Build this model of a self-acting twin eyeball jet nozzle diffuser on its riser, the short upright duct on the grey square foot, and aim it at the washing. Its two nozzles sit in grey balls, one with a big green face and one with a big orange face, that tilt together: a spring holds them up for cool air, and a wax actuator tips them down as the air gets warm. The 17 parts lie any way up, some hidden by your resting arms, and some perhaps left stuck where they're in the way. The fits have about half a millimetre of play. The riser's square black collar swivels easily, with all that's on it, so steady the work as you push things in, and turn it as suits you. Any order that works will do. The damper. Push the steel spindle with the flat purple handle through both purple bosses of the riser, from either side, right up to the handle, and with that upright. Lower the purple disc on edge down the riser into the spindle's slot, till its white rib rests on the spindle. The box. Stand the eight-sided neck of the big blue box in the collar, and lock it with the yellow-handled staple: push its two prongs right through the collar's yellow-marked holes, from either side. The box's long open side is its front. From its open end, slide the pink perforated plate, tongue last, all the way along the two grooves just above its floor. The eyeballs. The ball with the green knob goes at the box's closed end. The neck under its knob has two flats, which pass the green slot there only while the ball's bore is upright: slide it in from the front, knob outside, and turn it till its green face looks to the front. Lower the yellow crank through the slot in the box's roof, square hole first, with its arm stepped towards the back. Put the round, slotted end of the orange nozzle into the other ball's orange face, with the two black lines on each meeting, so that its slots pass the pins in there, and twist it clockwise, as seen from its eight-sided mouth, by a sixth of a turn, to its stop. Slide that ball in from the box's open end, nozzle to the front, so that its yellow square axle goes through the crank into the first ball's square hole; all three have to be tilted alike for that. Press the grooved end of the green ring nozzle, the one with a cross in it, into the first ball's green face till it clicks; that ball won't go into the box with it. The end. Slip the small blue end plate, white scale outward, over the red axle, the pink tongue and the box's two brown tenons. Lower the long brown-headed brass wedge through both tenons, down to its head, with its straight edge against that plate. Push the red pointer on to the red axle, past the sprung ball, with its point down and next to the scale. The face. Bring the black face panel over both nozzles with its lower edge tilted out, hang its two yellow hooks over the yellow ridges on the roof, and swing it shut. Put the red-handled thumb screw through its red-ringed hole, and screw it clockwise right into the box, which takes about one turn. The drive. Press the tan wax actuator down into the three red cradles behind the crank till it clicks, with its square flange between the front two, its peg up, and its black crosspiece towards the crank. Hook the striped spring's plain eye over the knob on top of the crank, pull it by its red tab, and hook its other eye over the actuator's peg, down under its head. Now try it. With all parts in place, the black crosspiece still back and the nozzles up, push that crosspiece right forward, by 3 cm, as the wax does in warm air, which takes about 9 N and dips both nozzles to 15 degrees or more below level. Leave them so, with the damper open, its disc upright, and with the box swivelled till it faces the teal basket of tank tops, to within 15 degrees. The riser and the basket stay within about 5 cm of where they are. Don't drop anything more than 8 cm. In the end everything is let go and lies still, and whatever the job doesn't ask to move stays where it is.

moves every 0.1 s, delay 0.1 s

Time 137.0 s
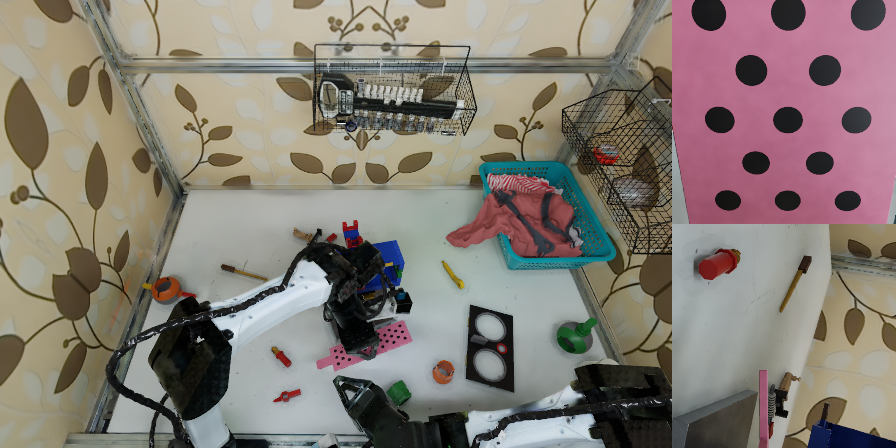C550 R497692309434532568472406518029 L512694328532593480518473405055

R512509499500502496500 L497502503
R510507499499502497500 L499500502
R509506498499502497500
R509505499499502498500
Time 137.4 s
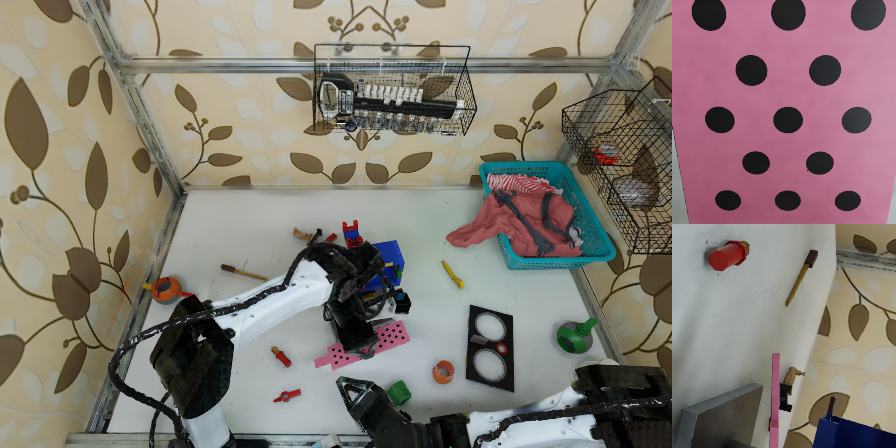C550 R498693309435533569471406518029 L512695328530593481518475405055

R508504499
R506504499
R503503499
R501502499
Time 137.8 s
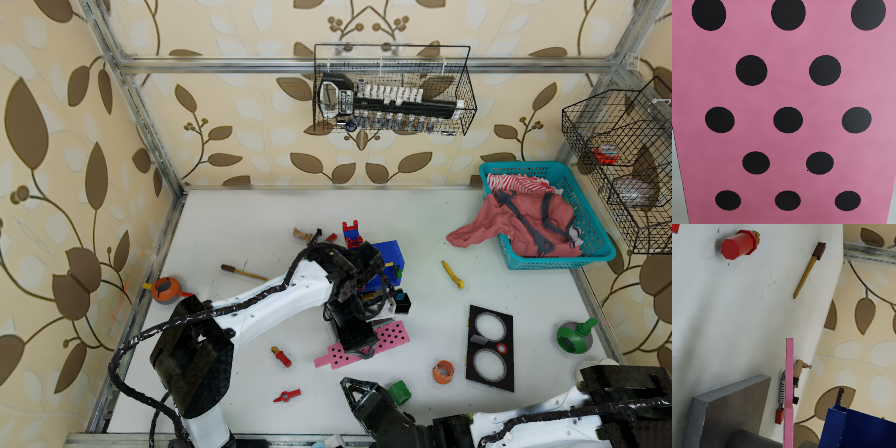C550 R500694308437534569470407519029 L512695328530593481518475405055

hold
hold
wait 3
R490504510
R481508521500500501500
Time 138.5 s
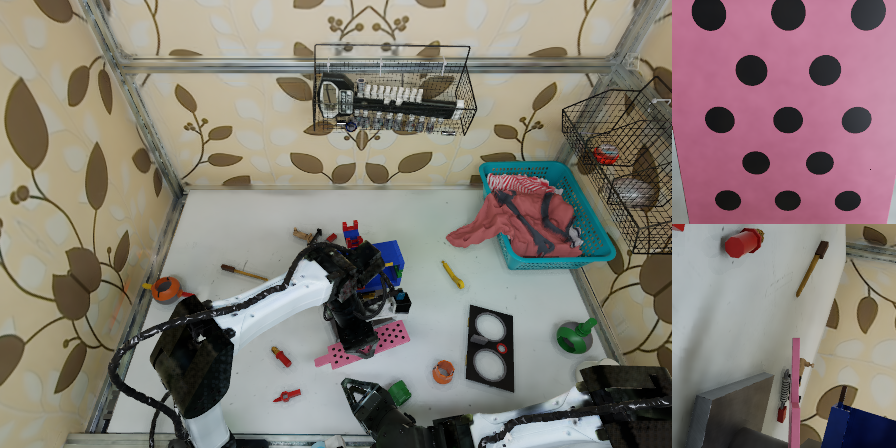C550 R500694308437535570470407519029 L512695329530593481518475405055

R472511528500500502500
R465508530500499503500
R462499523500496506500
R463495520501495507500
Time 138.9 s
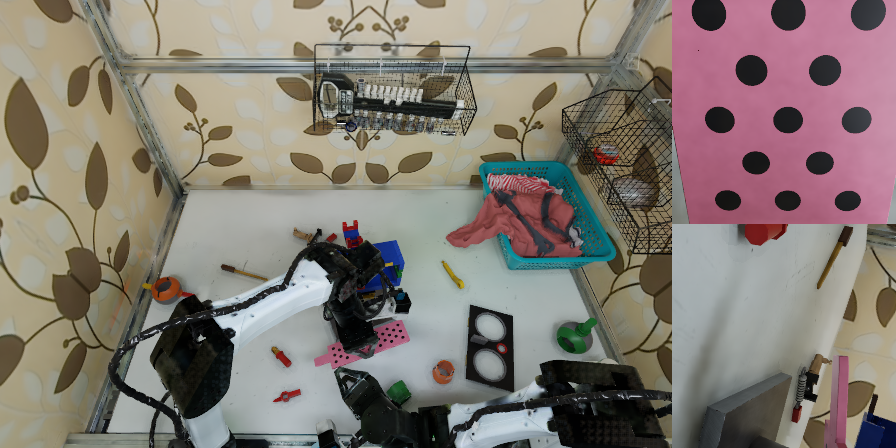C550 R496701316441537571467408521029 L511695329530594482518476405055

R471495519501497506500 L502498495
R476497519501498505500 L504498491496500498490
R482496514502498503500 L503499491496500499490
R483497508501497503500 L501499496
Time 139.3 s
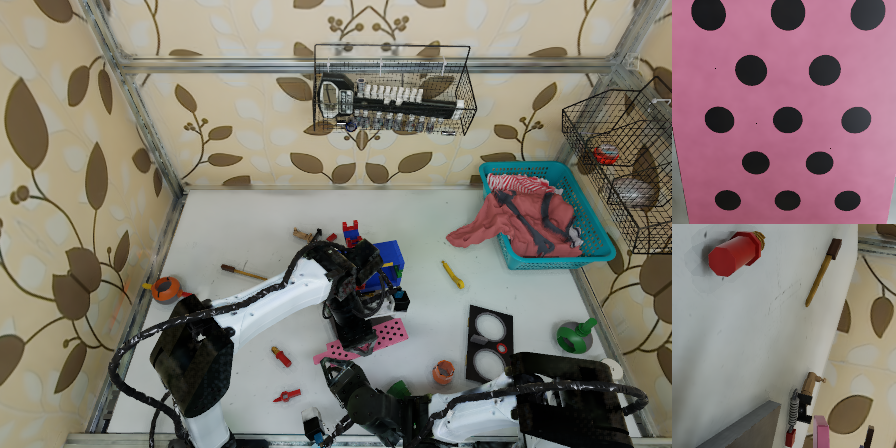C550 R490702322439535571471407521029 L511695329530594482518476405055

R486496504501497502500
R487495503501497502500 L499500502
R489496502501497502500 L499500502
R490496502501497502500 L499500503
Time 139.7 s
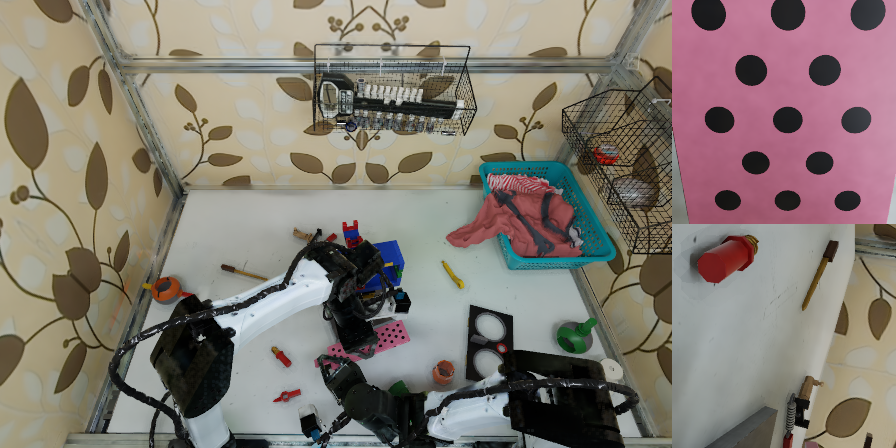C550 R488702323438535571471406521029 L512695328531593480518474405055

R490497502501497501500 L499501502
R491498502 L500500502
R492498502
R495498501
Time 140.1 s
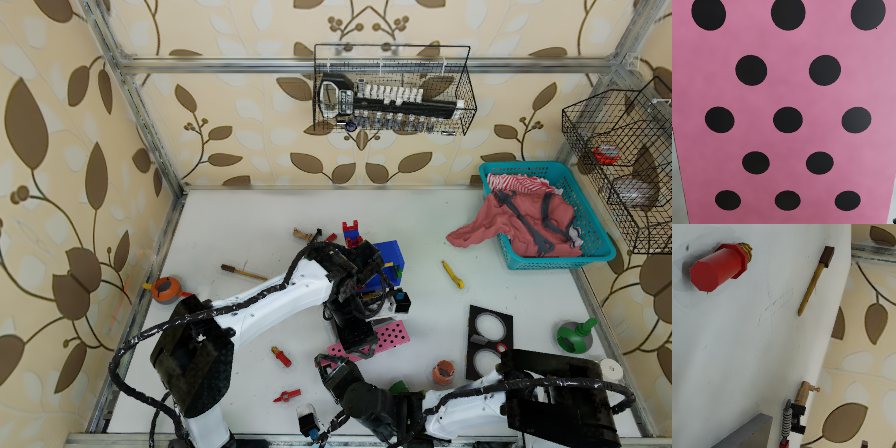C550 R487701323437534570471406520029 L512695328531593480518474405055

R497498500
hold
hold
hold
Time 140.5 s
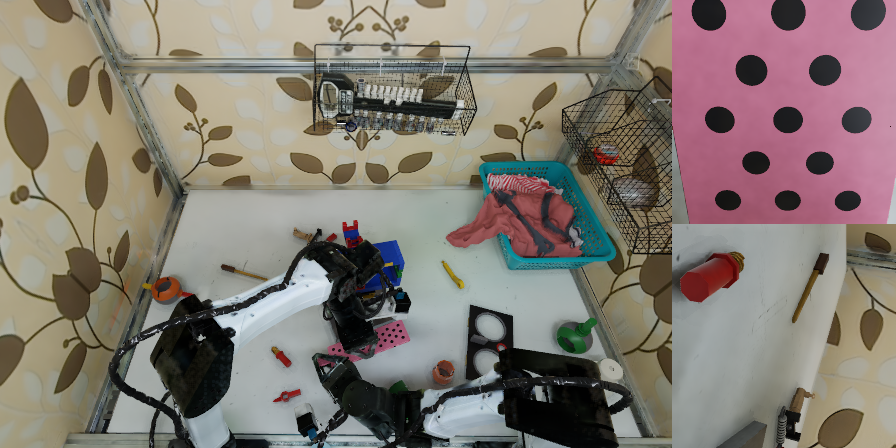C550 R486701323436533569472406519029 L512694329531593480518474405055

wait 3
R501501500500501500470
R501501500500501500470
R501501500500501500488
hold
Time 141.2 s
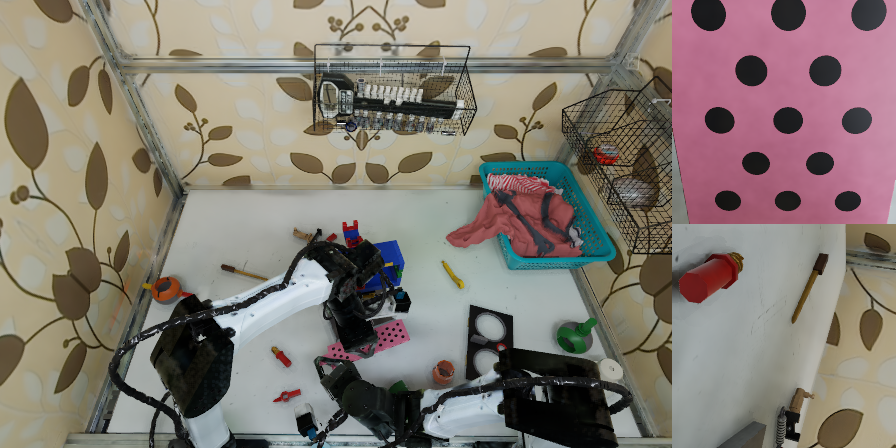C550 R486701323436533569472406519004 L512694329530593481518475405055

hold
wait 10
L500500500500500500514
L499500500500500500509
L499500500500500500508
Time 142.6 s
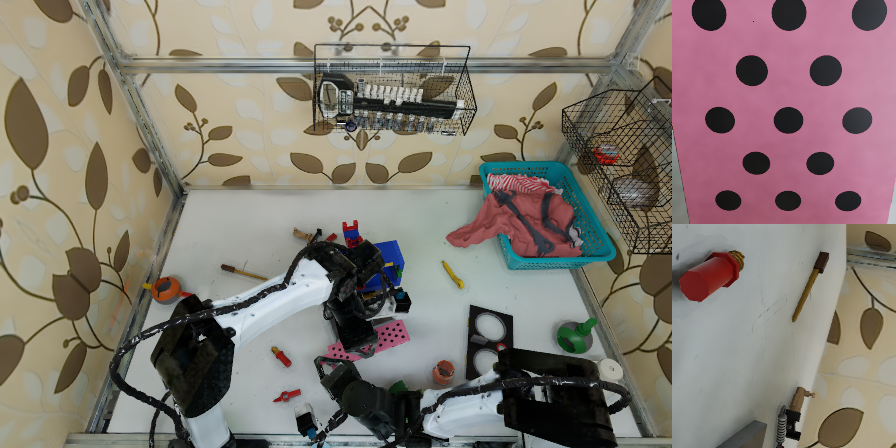C550 R486701323437533570472406519004 L512695329530593481518475405060

hold
R498500498
R498500498
R498500498
R498500498
R498500498
R498499499
R498499499
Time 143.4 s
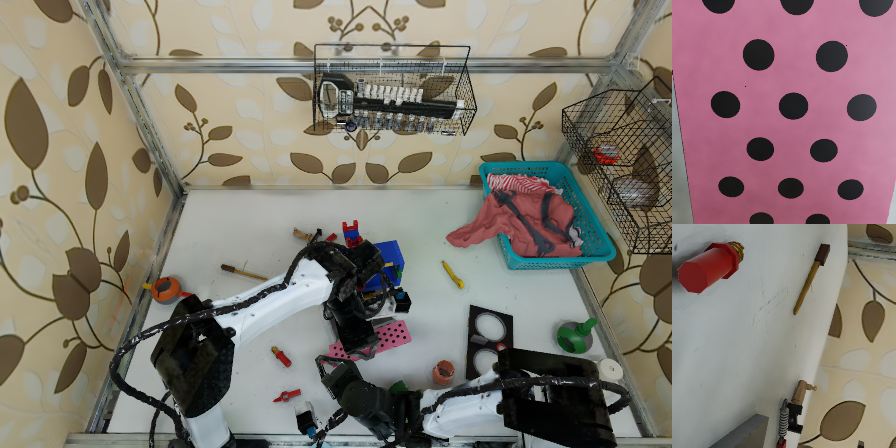C550 R486701324438533571472406520004 L512695329530593481518475405064

hold
hold
hold
hold
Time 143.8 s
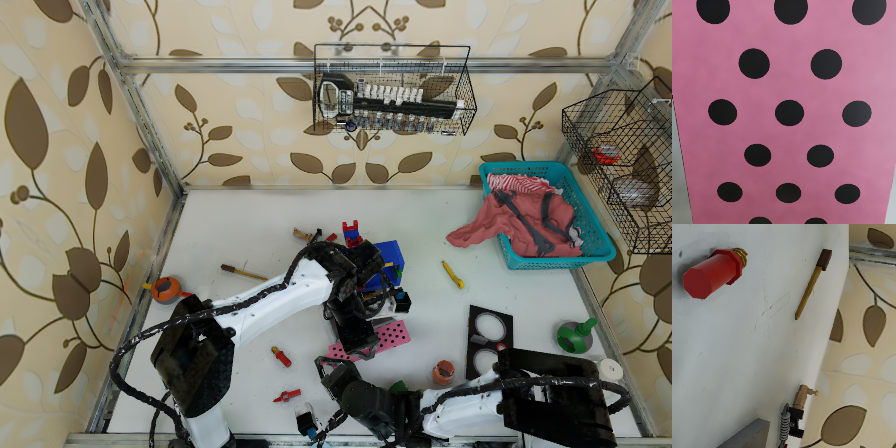C550 R486701323437534570472406520004 L512695329530593481518475405064

hold
hold
R500499500 L497491502
R500500500 L493482504
L492475505
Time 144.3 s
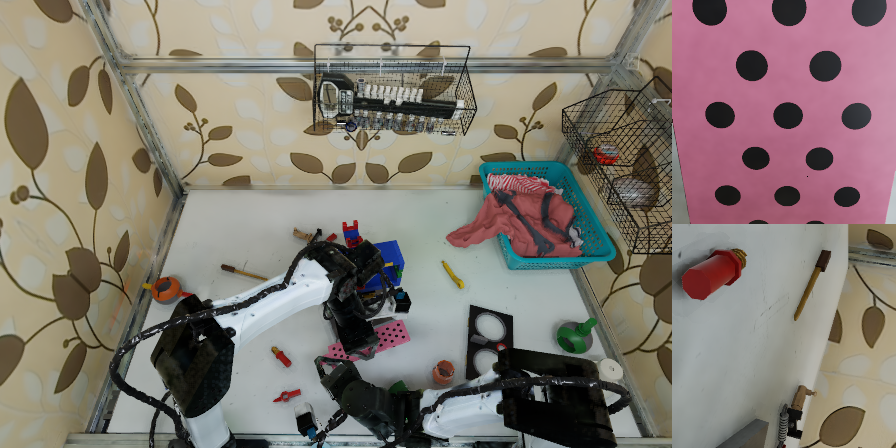C550 R486701323437534570472406519004 L511694329530593481518474405064

L491472507
L491477503
L491483501
L493489499
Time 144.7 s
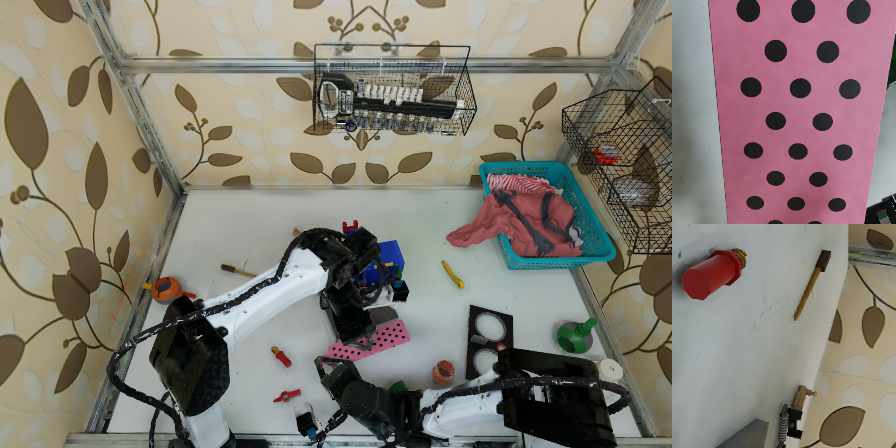C550 R486701323437534570472406519004 L510688331530593482519475405064

L496491499
L498492499
L499492500
L499492501
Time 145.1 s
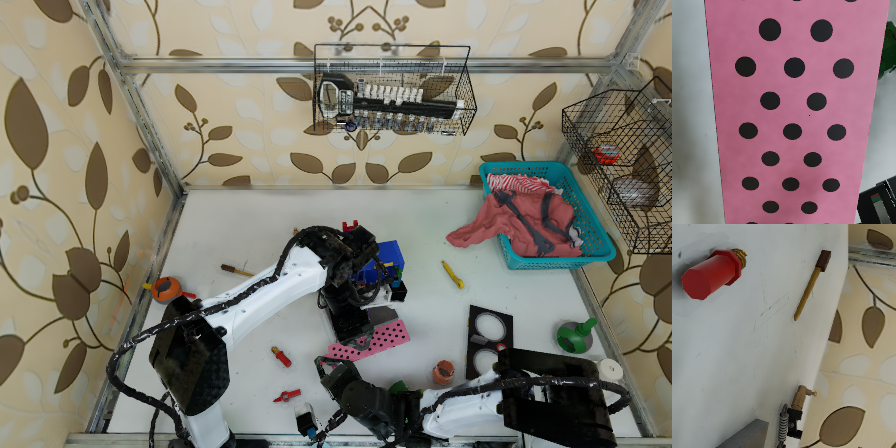C550 R486701323437534570472406519004 L509687331529594480519474405064

L499492501
L500493501
L500495500
L500496499
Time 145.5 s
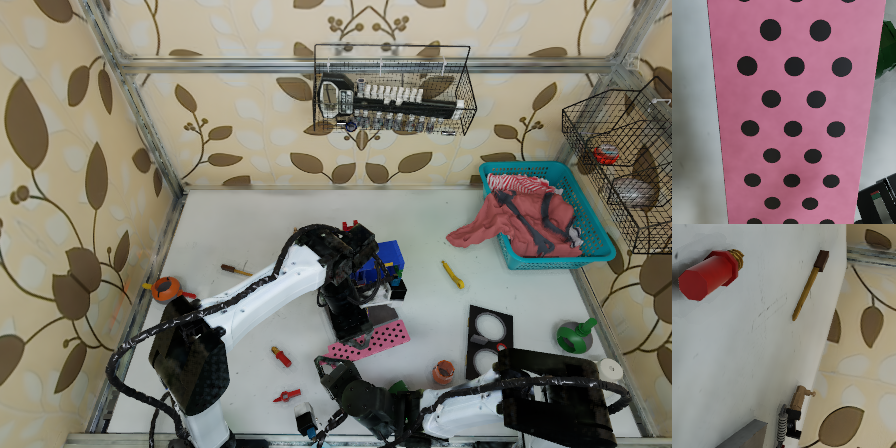C550 R486701323437533570472406519004 L509686331529594481518475405064

L500497499
L500498500
hold
hold
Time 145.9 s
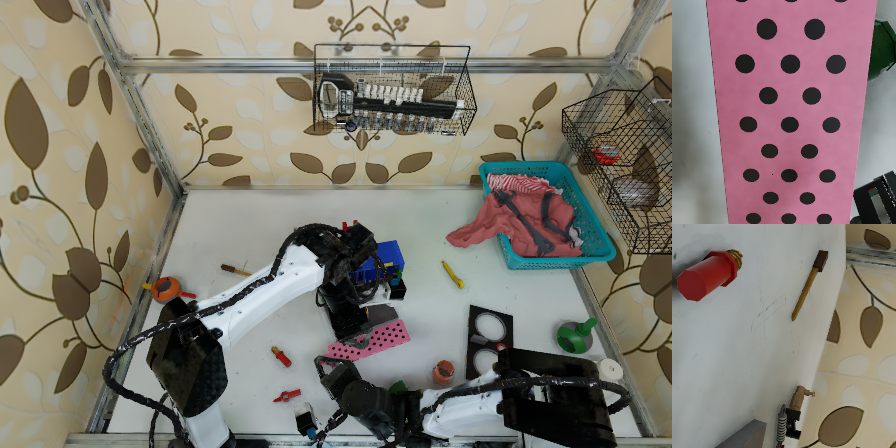C550 R486701323437533570472406519004 L508685331530594481518475405064

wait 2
R481498514503503499497 L486480502502493499500
R461495528507506498497 L470461505504486499500
R444491539510508498497 L455446508506479499500
R443488544511509498497 L446441509507475500500
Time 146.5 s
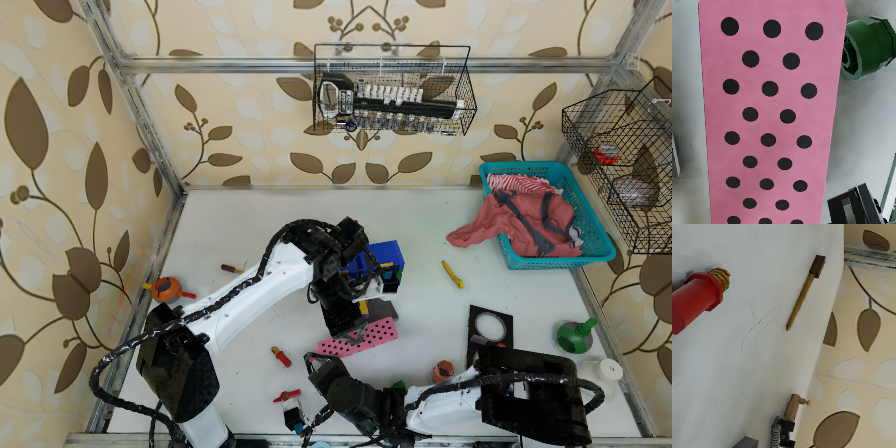C550 R477702328438531572472406517004 L504679332534593485524477406064

R446488544512510497497 L435461509506470502500
R447491543512510495497 L427483510505466504500
R448494543512510493497 L421501511504463506500
R449495543511510492497 L421510512505462506500
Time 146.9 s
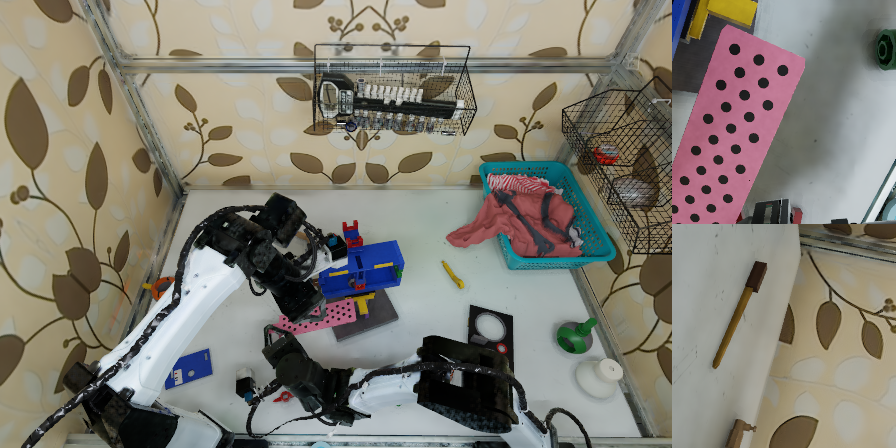C550 R456698342445521581476403508004 L484662336540591507551484415064

R447494538510507497497 L423512515506462506500
R445494533508502502497 L423511517507462506500
R450495516504493512497 L424513521508463506500
R454495502501485519497 L424516522509463506500
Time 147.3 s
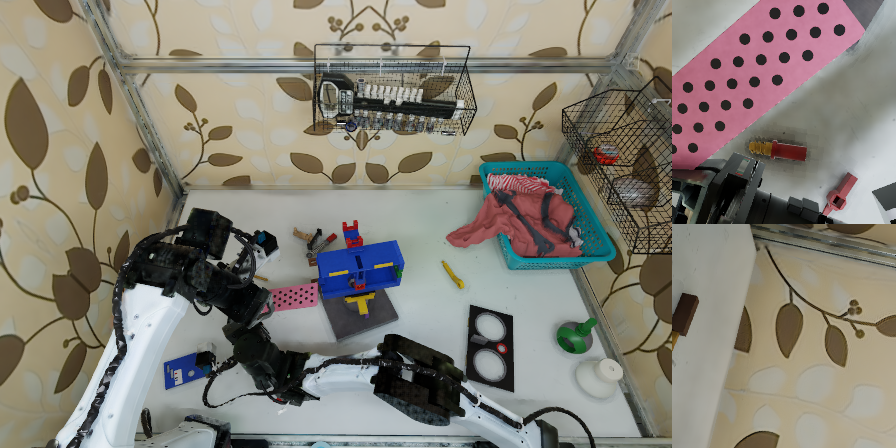C550 R437694354449510586481402499004 L458663338530591527581490443064

R476495496500484518497 L432523521508468506500
R492491496499486516497 L439526520508471506500
R502488497500490513497 L455522519506479505500
R505486499500493510497 L467516518506485505500
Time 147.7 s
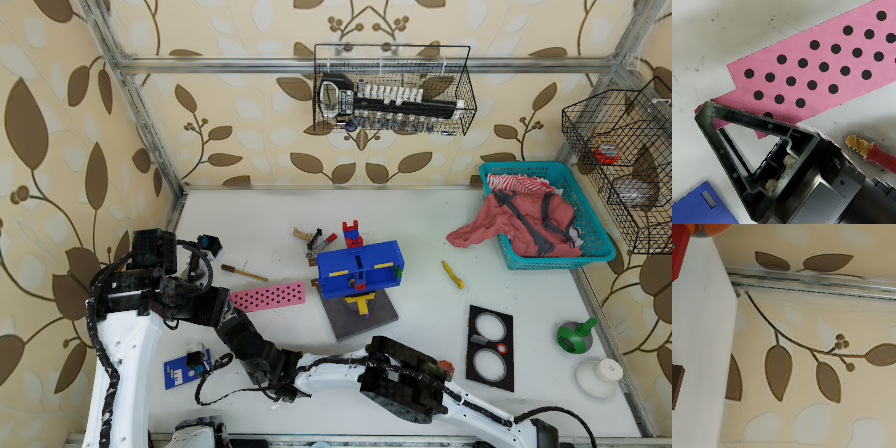C550 R431698354439503579492400498004 L437669340515590541596496474064

R502476499500495510497 L480508516505492504500
R499471498500496510497 L487506512503495504500
R498470497500496509497 L491504509502496503500
R498471498500497507497 L493505507501497503500
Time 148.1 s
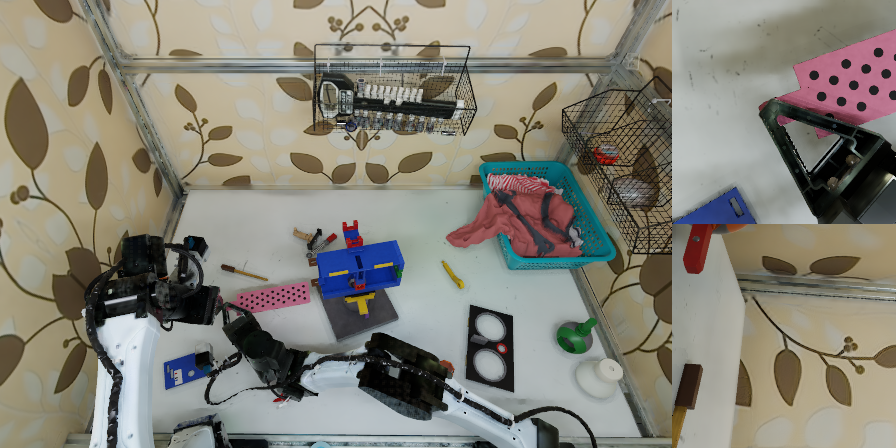C550 R432700356437502578495400499004 L432671343511589545598498481064

R499472498500497506497 L493506506501497503500
R499473498501498506497 L493506506500497503500
R499474498501498506497 L494505505500497502500
R499480499501499505497 L496503504
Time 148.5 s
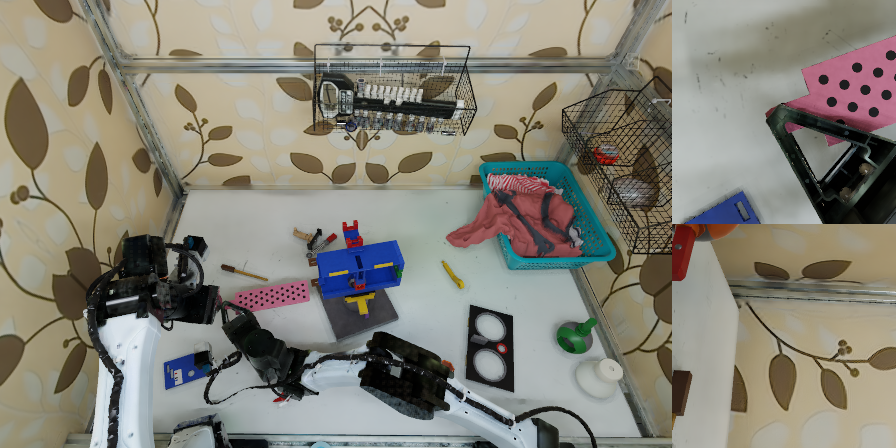C550 R432697355436501577497400499004 L431671343509588546598500482064

R500490499 L498503502
L499503501
R500505500 L500502500
R500506500
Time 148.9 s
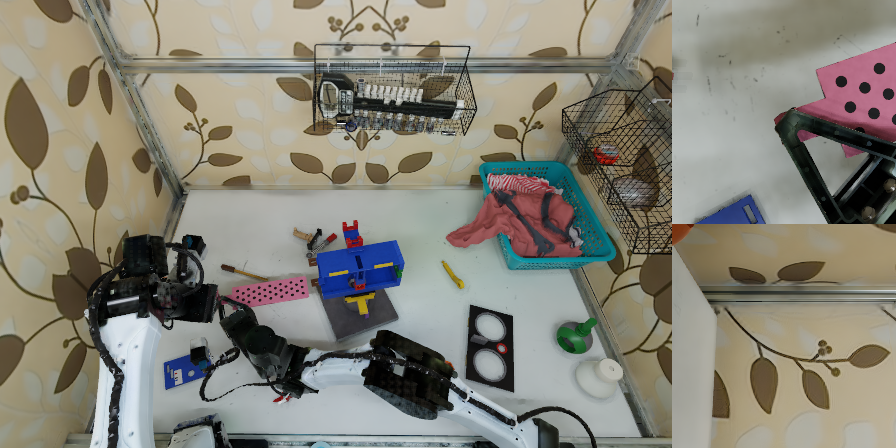C550 R432692355435497576502400498004 L430672344507588547599501484064

R500505500
R500505500
R500505501
R500505501
R500505500
R500505500
R500505500
R500505501
R500505500
R500505500
R500504500
R500504501
R500504501
R504506500499499498497
R509507499499499497497
R513506500499499497497
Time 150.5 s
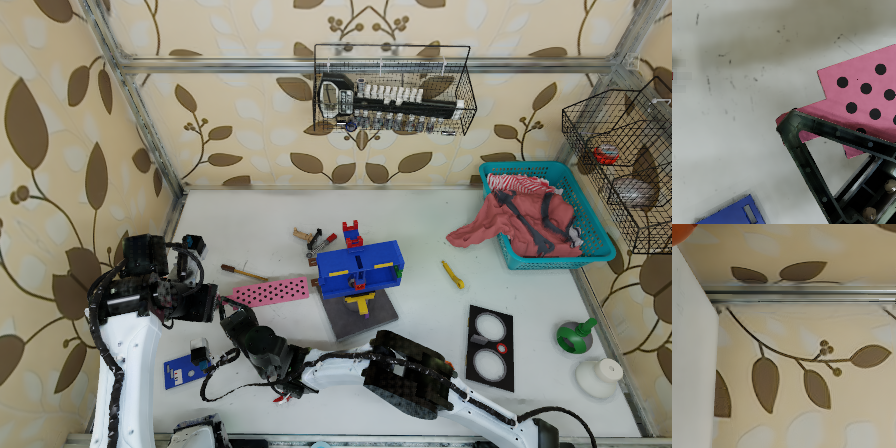C550 R433696355435500576499400499004 L430672344507588546599501484064

R514494500
R512479502501499505497
R511468503502499508497
R506463502503499509497
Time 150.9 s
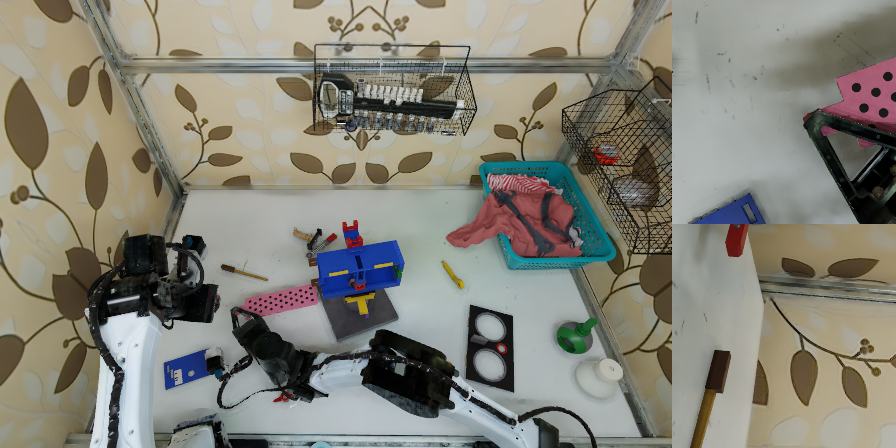C550 R437704355435507576491400501004 L430672344507589546599500484064

R504465501503499509497
R501468500503499508497
R501471499502499507497
R500472499502498506497
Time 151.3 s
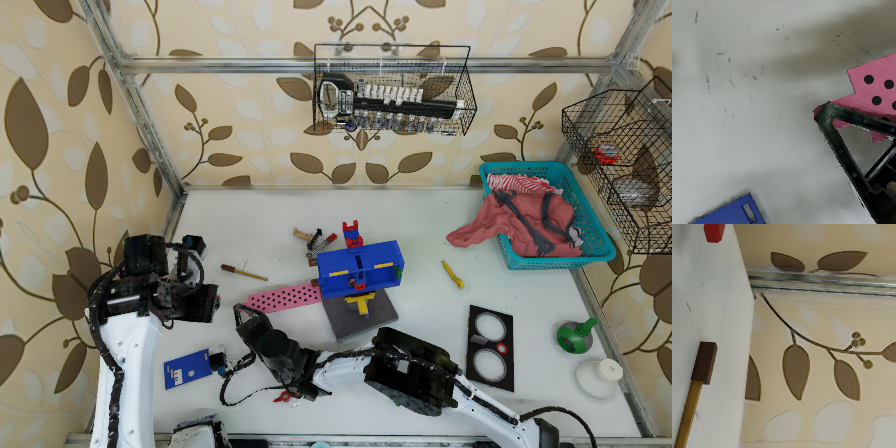C550 R439702355435504576494400501004 L430672344507589546599500484064

R500472499502498506497
R499472499502499506497
R499471500502499506497
R499473500502499506497
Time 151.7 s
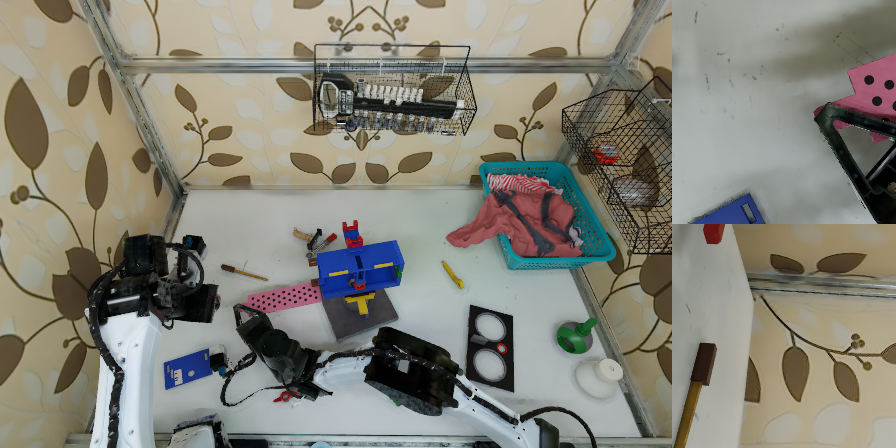C550 R439701355435504576495400500004 L430672344507589546599500484064

R500480500501499504497
R500492500
R500496500
R500495500
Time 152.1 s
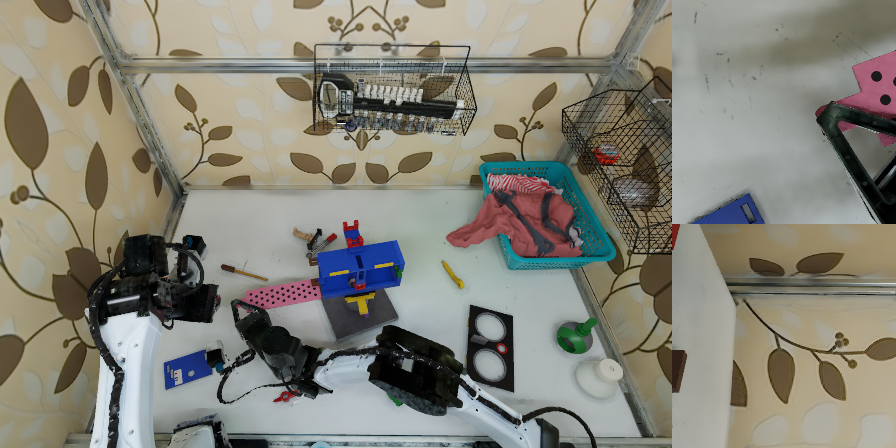C550 R439696355434501575500400501004 L430672344507589546599500484064

R500496500
R500496500
R500496501
R500496500
R500496501
R500496500
R500497501
R500497501
R500497500
R500497500
R500498501
R500497502
R501497503
R501497503
R501497503
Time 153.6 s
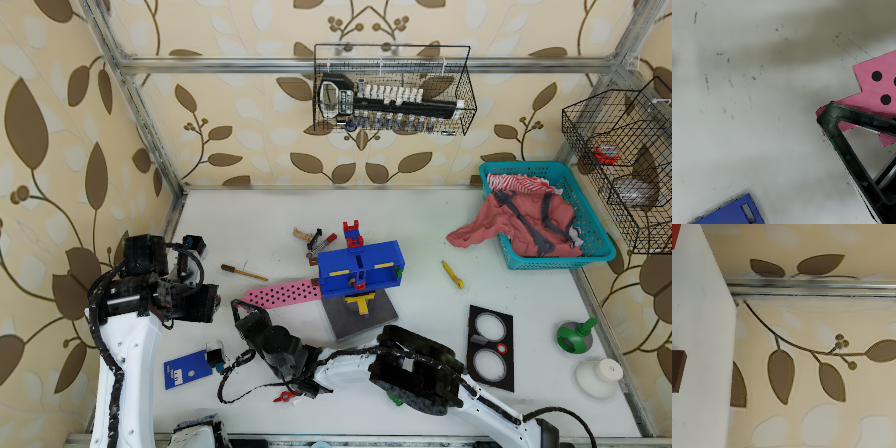C550 R439696355434501575499400501004 L430672344507589546599500484064

R501497502
R501497502
R501497502
R501497502
R501497502
R501497501
R501497502
R501497502
R500497502
R500497502
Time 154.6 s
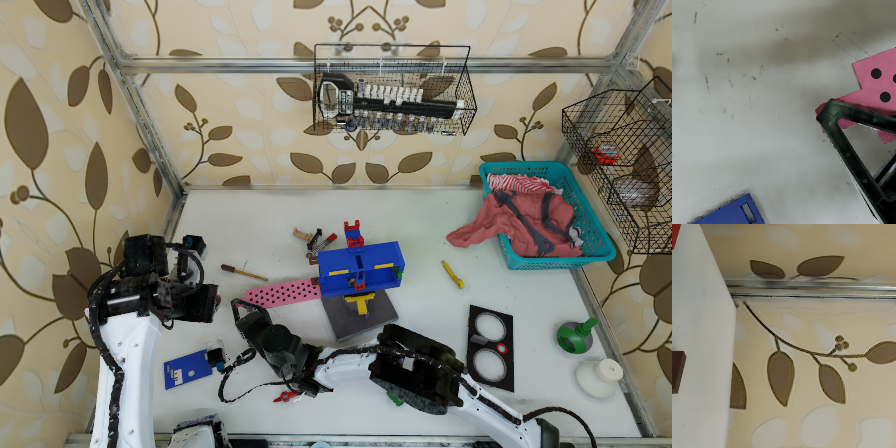C550 R439696355433501575499400500004 L430672344507589546599500484064

R500497501
R500497501
R500497501
R500497501
R500497501
R500497501
R501498502500501500497
R503498503
R504498504
R505497504
R506497503
R507498502
R509497502
R510497503
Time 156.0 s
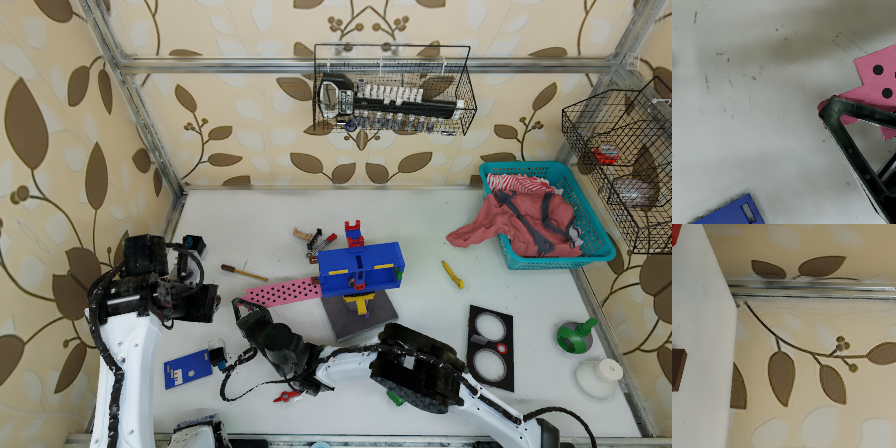C550 R439696355432502574498400501004 L430672344507589546599500484064

R510497504500503501497
R510496506500504501497
R510496507500505502497
R510496507500505502497
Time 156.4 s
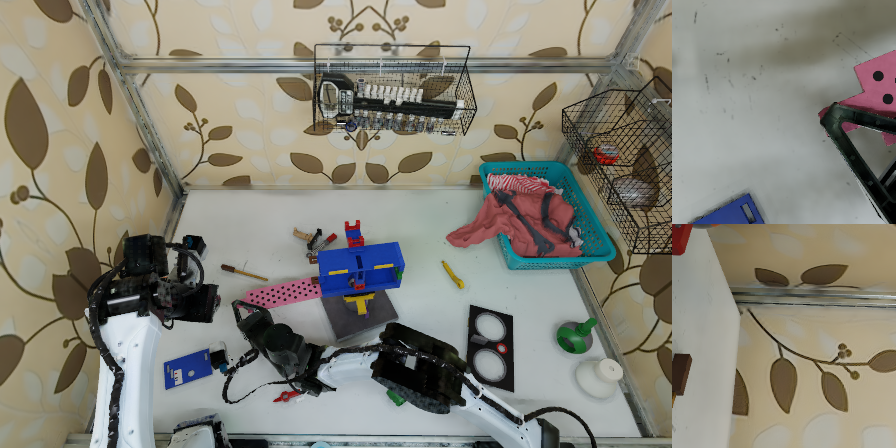C550 R439697355431502573497400501004 L430672344507589546599500484064

R510496507500505502497
R510496507500505502497
R509496508500505502497
R509496508500505502497
R509495508500505502497
R506497508500505502497
R502499507500505502497
R499500507499504503497
R495501507499504503497
R495501507499504503497
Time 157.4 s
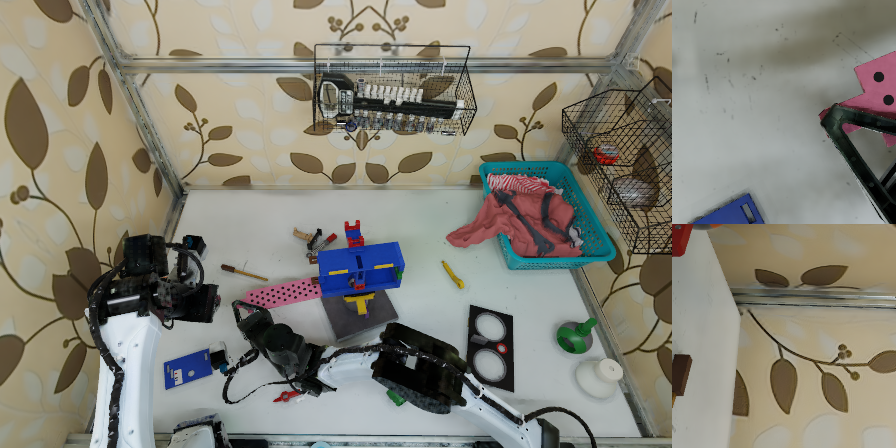C550 R439696355431502573498400501004 L430672344507589546599500484064

R496501508502505503497
R496502509505505504497
R496503508503505503497
R497504506502504502497
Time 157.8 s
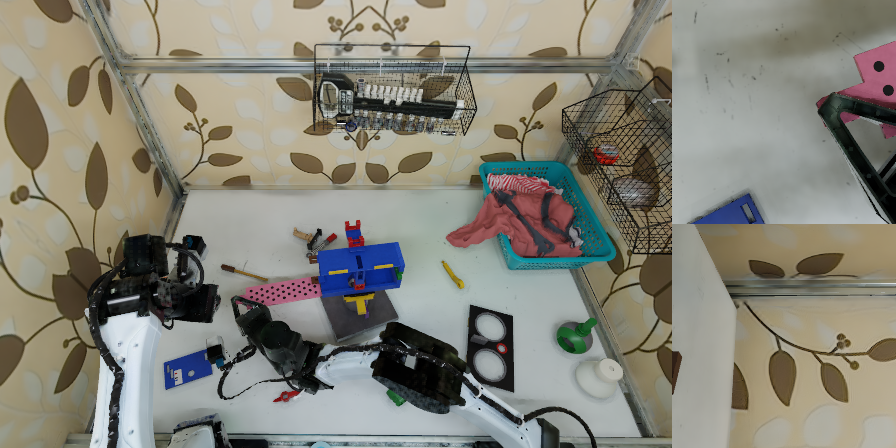C550 R439694357434501575501400502004 L430672344507589546599500484064

R497506503500502500496
R497506502498502500497
R497506502500502500497
R497506502501502501496
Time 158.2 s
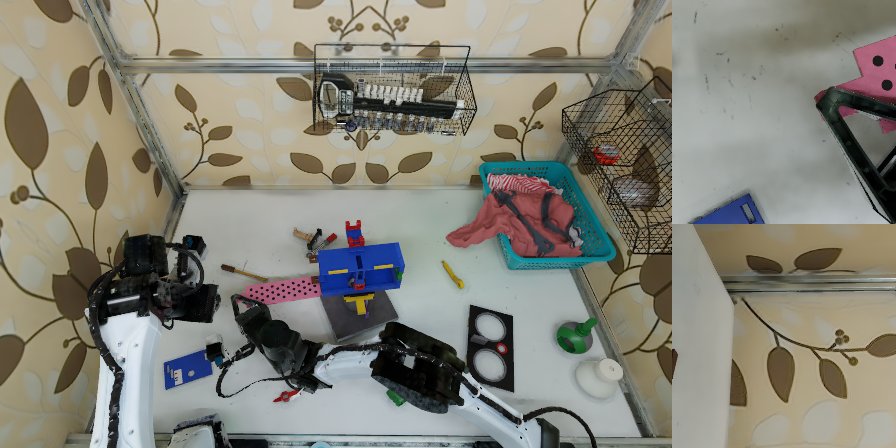C550 R439695357434501576501400502004 L430672344507589546599500484064

R497505502502502502496
R497505502502502502496
R498505501
R498506501
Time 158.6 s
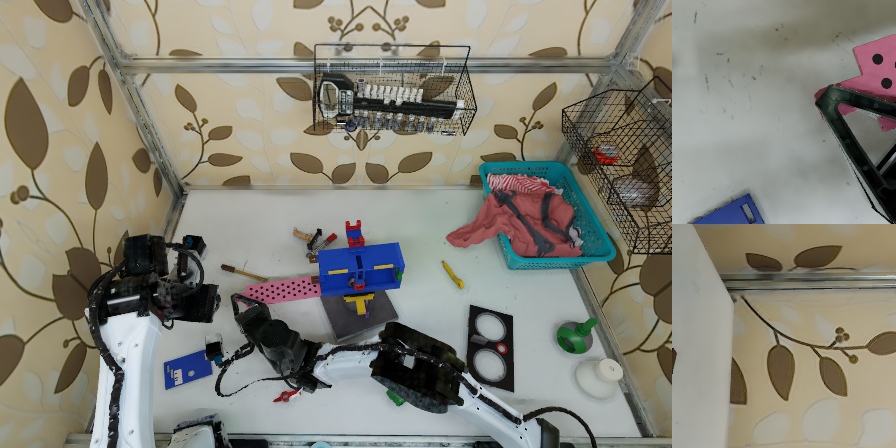C550 R439694358435501576501400503004 L430672344507589546599500484064

R500500500500500500496
R500500500
hold
R500502499
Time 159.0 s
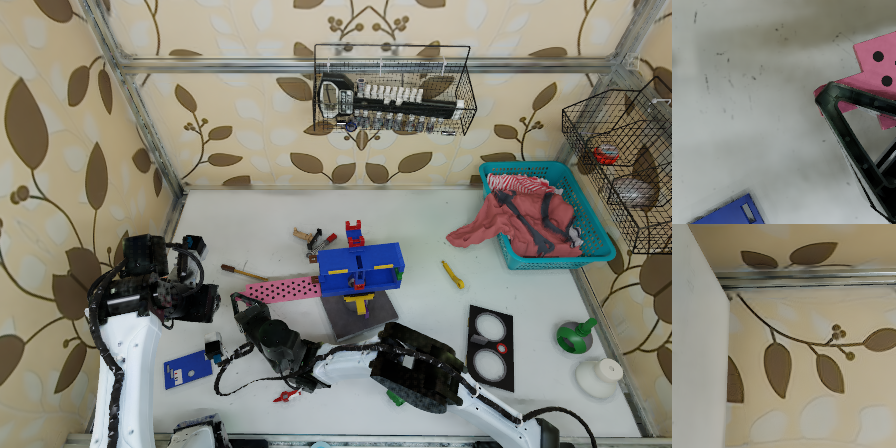C550 R438694358436500577503400502004 L430672344507589546599500484064

R500502499
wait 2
R500502499
hold
R500502499
hold
R499502497500499500496
R499502496500499501496
R500501496
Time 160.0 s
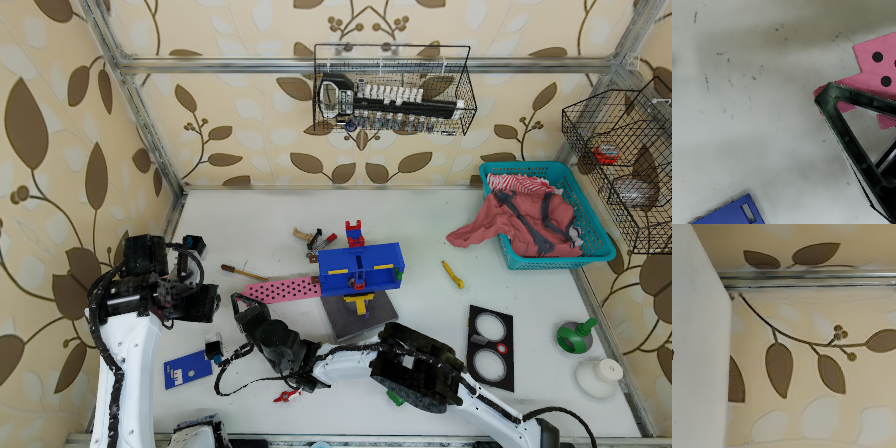C550 R438694358436500577502400502004 L430672344507589546599500484064

R500501496498500501496
R500501496500500502496
R500501496502500502496
R500500496503500502496
R501501496505500502496
R501502497503500501496
R500502497501500500496
R500504497
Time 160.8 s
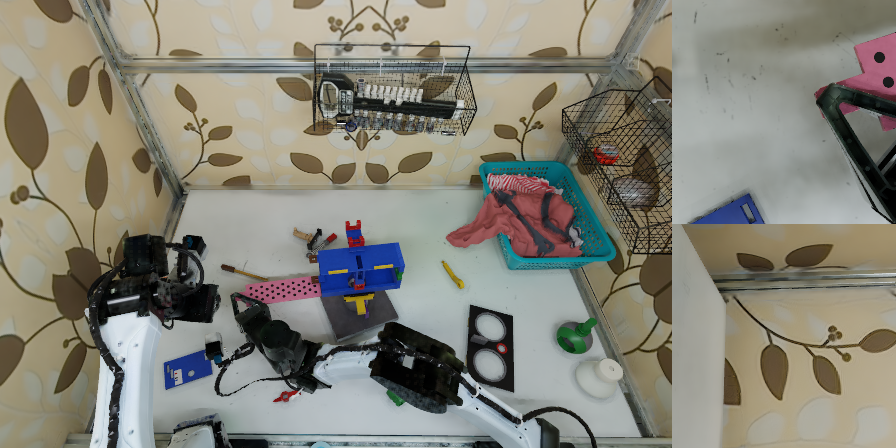C550 R439693358435499576504400501004 L430672344507589546599500484064

R500504497
R501504498
R501504497
R500500500500500500496
R500500500
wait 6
R499502499
R499505499
R499505499
R499506499502501501496
R500507499503501501496
R501506500502501501496
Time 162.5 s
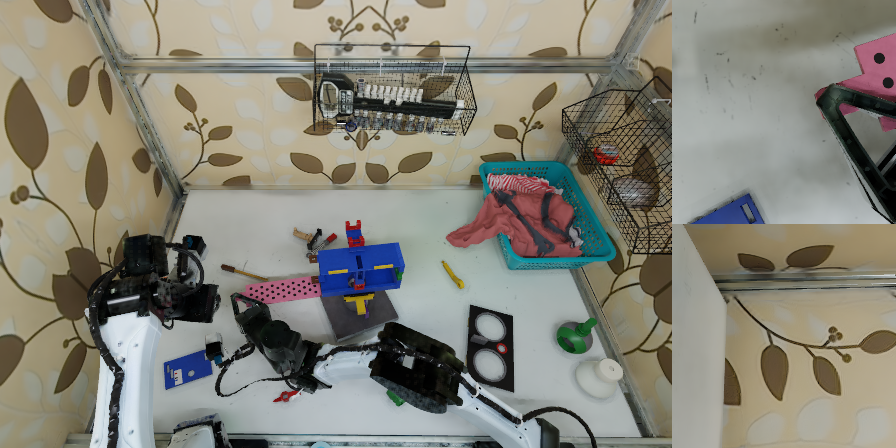C550 R439693357435498576504400501004 L430672344507589546599500484064

R501508500500501500496
R501509500498501499496
R501509500496501499496
R501509500498501499496
R501509500500501499496
R501509500
R501509500
R501509500
R501509500
R500500500500500500496
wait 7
R499502502500501500496
R498503505499502499496
R498503507498503499496
R498502509496504498496
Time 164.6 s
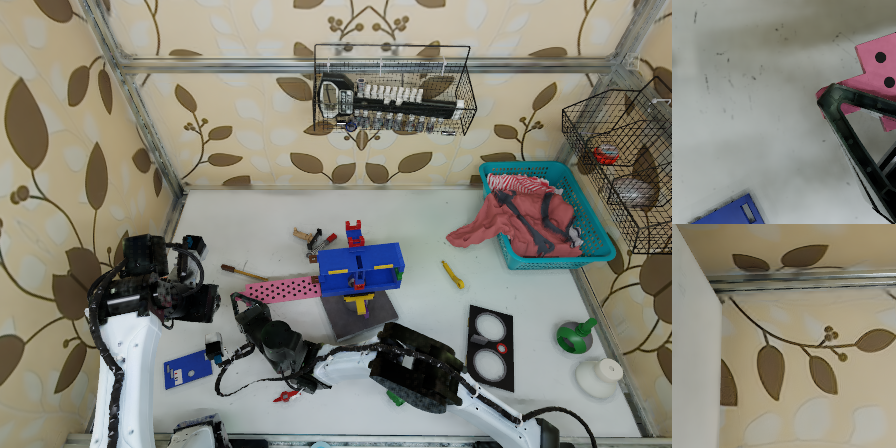C550 R439693358435497576505400500004 L430672344507589546599500484064

R498502508498504499496
R498502507500503500496
R498501506503502500496
R498501505504501500496
